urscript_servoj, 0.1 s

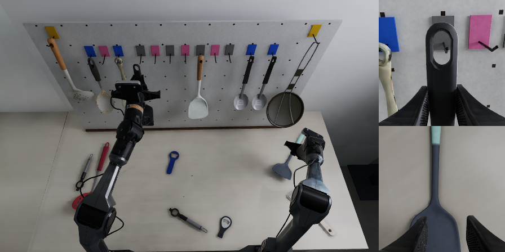R joints -25 109 -83 -5 51 14, 390 -504 134, 27 -18 -95, -60 -80 -2, 37. L joints -20 103 -107 58 22 -57, 534 168 492, 100 -4 -1, -4 -100 0, 25. Camera -115 23 1181, 54 -3 -84, -4 -100 1
servoj([-0.4343, 1.8961, -1.4440, -0.0827, 0.8978, 0.2395]) # right
rq_move(160) # right
servoj([-0.3506, 1.7994, -1.8748, 1.0203, 0.3910, -0.9976]) # left
rq_move(192) # left

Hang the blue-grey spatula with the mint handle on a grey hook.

servoj([-0.5017, 2.1879, -1.7689, -0.0128, 0.9863, 0.1904]) # right
rq_move(145) # right
servoj([-0.3485, 1.8224, -1.8952, 1.0176, 0.3695, -0.9926]) # left
rq_move(255) # left
